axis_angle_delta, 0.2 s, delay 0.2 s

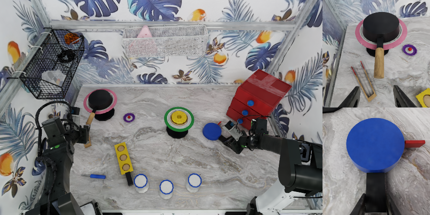R 350 -283 16, 46 45 -77, 70 -71 0, 29. L 341 390 171, 83 -6 -56, -10 -99 -5, 52. Camera -116 58 874, 62 -1 -78, -1 -100 1

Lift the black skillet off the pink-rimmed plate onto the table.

right position: 0.0 0.1 0.0; rotation: 0.99 -0.15 -0.03 0.5; gripper: 5.0
left position: 0.0 0.0 0.0; rotation: 0.35 -0.05 -0.94 0.1; gripper: 5.2
